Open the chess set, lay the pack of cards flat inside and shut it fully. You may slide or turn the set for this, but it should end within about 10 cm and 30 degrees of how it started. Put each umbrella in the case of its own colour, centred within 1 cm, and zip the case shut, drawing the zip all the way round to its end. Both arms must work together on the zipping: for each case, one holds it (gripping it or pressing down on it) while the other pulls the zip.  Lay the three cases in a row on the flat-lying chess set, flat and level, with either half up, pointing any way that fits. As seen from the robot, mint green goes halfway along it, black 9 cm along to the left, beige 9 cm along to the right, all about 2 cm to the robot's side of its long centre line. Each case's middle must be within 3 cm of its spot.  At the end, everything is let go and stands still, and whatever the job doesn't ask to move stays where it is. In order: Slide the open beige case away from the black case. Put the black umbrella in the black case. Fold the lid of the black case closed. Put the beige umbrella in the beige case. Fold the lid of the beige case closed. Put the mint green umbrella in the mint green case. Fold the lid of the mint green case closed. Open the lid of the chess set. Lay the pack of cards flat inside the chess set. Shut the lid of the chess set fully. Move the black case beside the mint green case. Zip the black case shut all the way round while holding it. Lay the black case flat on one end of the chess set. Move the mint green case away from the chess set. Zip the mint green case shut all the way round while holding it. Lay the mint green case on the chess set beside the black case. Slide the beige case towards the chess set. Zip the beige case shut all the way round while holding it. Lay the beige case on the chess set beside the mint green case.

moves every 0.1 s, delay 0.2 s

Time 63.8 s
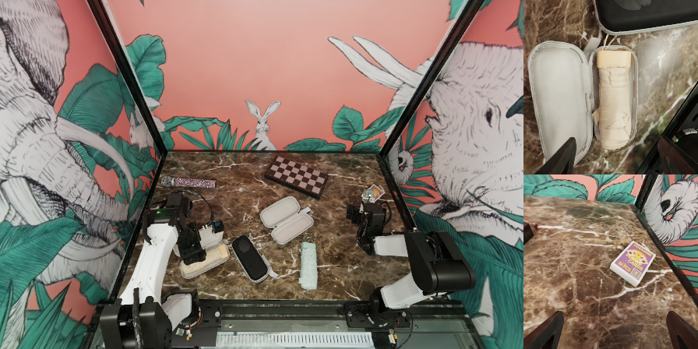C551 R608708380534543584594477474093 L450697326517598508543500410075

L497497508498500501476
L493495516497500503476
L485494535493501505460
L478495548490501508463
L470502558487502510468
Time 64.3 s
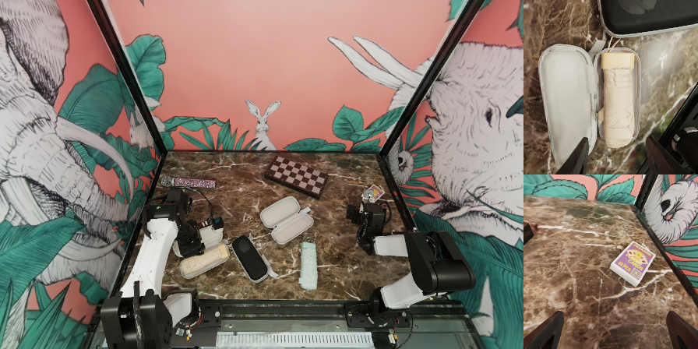C551 R608708380534543584594477474093 L450695331517598506543498410040

L467508561485502512486
L471518545487502511489
L477525529488502509494
L485533507492502507500
L490537501495502505500
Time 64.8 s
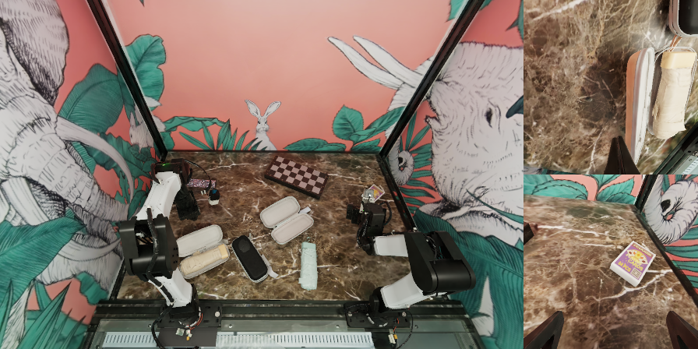C551 R608708380534543584594477474093 L440699356509599491542488410000

L494539495497502504500
L496540493497501504500
L499527488498501504500
L503514484499501503500
L506502478500500503500
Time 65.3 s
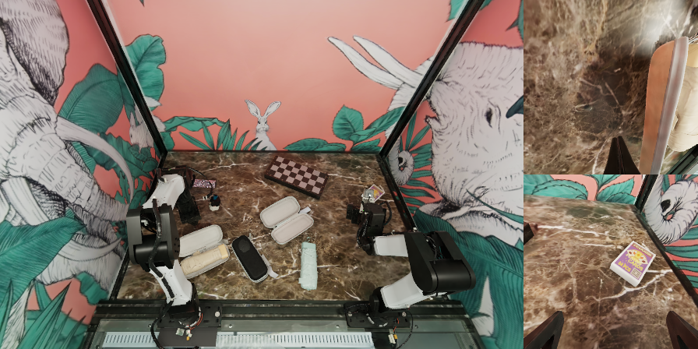C551 R608708380534543584594477474093 L439710354507599487541485410000

L508493474501500503500
L511489470501500503500
L512490466500499503500
L514495460497499503500
L515498456496498502500
